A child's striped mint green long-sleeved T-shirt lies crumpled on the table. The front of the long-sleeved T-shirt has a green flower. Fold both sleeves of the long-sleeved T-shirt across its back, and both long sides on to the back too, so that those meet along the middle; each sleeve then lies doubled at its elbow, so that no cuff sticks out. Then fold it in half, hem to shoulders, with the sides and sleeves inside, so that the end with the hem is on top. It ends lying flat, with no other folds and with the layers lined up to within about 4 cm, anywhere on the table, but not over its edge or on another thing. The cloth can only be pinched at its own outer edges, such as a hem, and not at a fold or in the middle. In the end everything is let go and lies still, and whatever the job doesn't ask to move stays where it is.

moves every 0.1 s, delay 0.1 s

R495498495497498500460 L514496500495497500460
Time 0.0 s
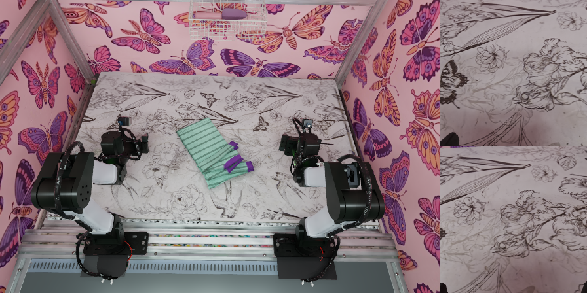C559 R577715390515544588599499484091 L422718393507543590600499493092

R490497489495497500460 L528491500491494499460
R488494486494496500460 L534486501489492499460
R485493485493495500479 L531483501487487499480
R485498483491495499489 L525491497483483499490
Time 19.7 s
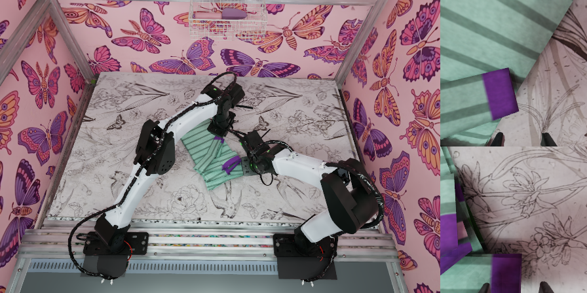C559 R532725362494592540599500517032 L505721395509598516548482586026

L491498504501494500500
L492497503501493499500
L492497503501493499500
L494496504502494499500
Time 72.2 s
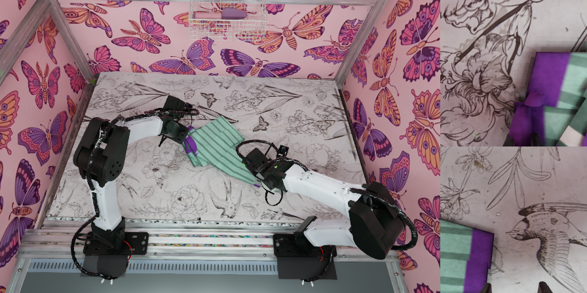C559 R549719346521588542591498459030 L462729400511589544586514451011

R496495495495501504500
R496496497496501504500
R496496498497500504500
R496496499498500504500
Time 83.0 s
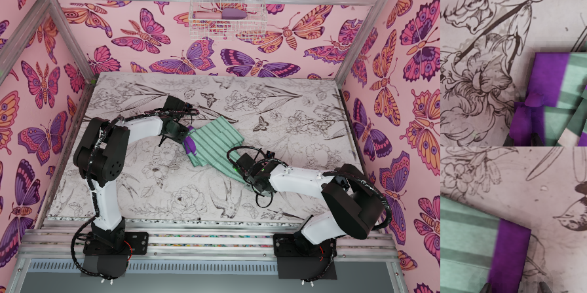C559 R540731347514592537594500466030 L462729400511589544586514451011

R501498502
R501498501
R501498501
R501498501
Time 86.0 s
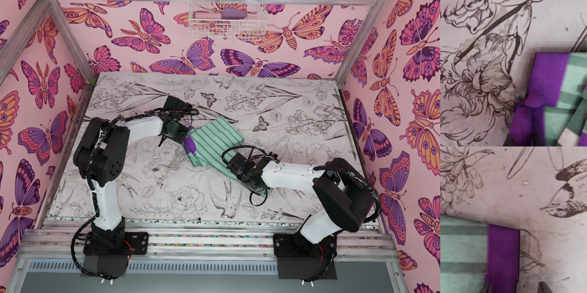C559 R540731346522591535585499448030 L462729400511589544586514451011

R500500501500499500469
R500500501500499500488
R500500500500500500489
R500500500500500500489
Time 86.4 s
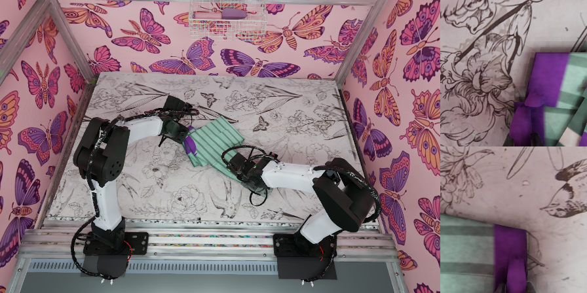C559 R540731346522591535585499448012 L462729400511589544586514451011

hold
hold
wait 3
R501479504501497500490 L498481499501497499490
R503458508502494499490 L496462499501495498490
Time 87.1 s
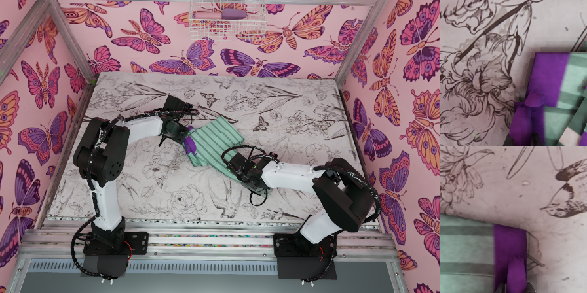C559 R540731346522591534586499449011 L462729400511589544586514451011

R504440512504491500490 L494444499502492497490
R507433512504490499490 L494432502504490496490
R515437512502489496490 L490433500504489496490
R518443513500489494490 L485439495502488497490
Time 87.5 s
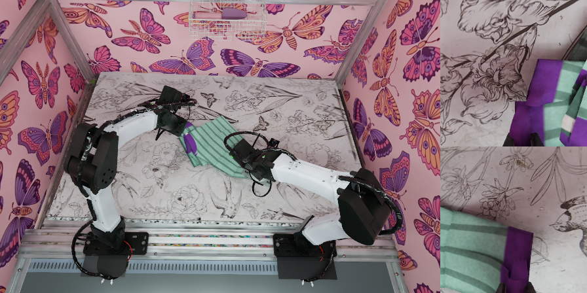C559 R538710352515589543590506457011 L462710400513587548589512456011

R520446517500488494490 L479444493500487498490
R519447521501487495490 L474445493500486498490
R518447524501486496490 L470445493500486498490
R516447525501485497490 L469444491501486498490
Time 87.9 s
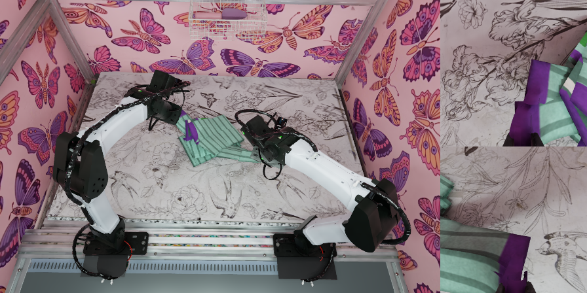C559 R545692361516587547593502464011 L458692399511586551593508465011

R514449527501484498490 L468444490501486498490
R512453529500484498490 L468445490501486498490
R511458531499484498490 L466446489501486498490
R510458533499484499490 L465447489501486498490
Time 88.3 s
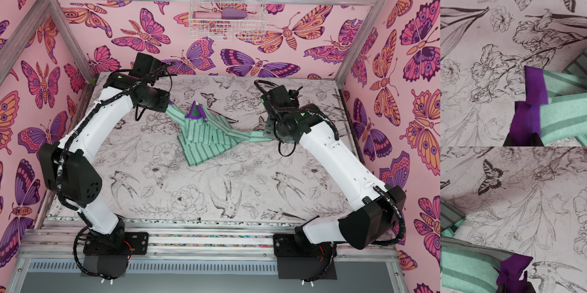C559 R550676370514585552596501472011 L451677398510584554596506474011

R509457533500483500490 L465447487501486498490
R509455533501483500490 L466446487501486498490
R507453531501483500490 L468446488500486498490
R506451530501483500490 L469450491499486498490
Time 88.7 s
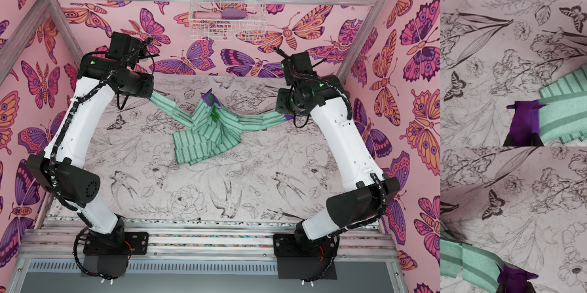C559 R556660383510583555599500483011 L442657396507581559599502486011

R506452528505484501490 L472460501503489499490
R507454526508486501490 L474470508506492500490
R508457523513490501490 L477473515510495502490
R507455526518492501490 L480466525515497502490
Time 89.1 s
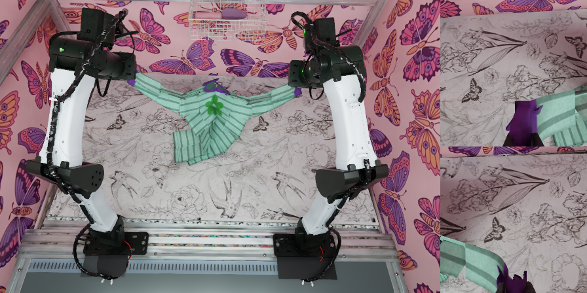C559 R561643394505578563600499493011 L435639396504574567600499495011

R507454528521494501490 L482461532520498502490
R508447534526495502490 L483456537523499502490
R508441539529496502490 L484453539525499502490
R509438540531496502490 L485447541527500501490
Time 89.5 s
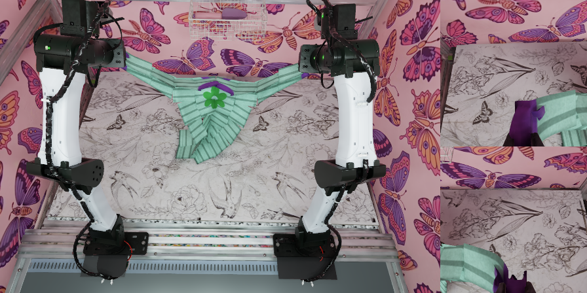C559 R566629401504564576600498496011 L429627403502560580600500498011

R503451532525496502490 L490460532520500501490
R499467522517496503490 L494475524513501501490
R495478514511496503490 L498489516507501501490
R495483511509496503490 L498495513505500501490
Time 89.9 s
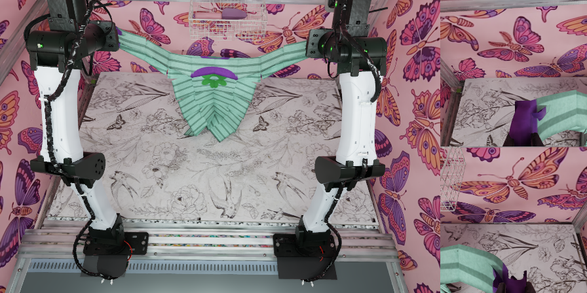C559 R568621406504553585600498496011 L427618408502549587600500498011

R497485510508497502490 L497496512504500501490
R497486509508497502490 L497495510504499500490
R498487507507498502490 L497492507505499500490
R498489505505498502490 L498494506504499500490
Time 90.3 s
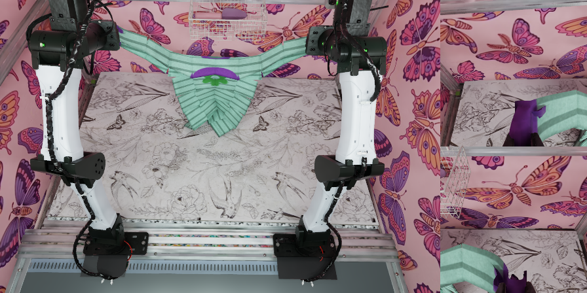C559 R567620409502550587600500498011 L427618410503547588600501497011

R499489501504499501490 L499497505
R499491499503499501490
R500497501
R500502501
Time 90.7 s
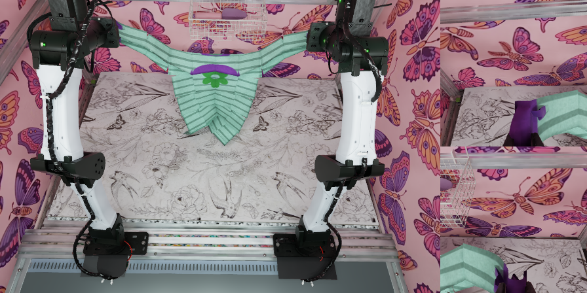C559 R567616409500546589600501499011 L427617411503545589600500497011

R500503500
R500504500
R500504501
R500504501
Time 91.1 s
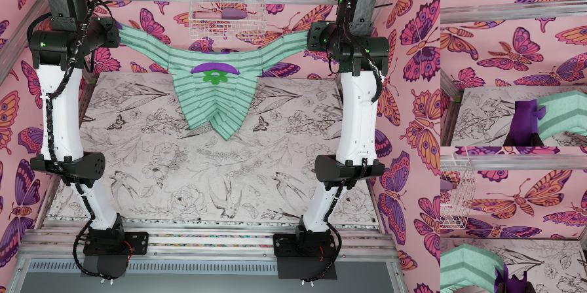C559 R567616409500546589600501500011 L427617411502545589600500497011

R500504500
R500504499
R500503499 L500502500
R500503499 L500503500
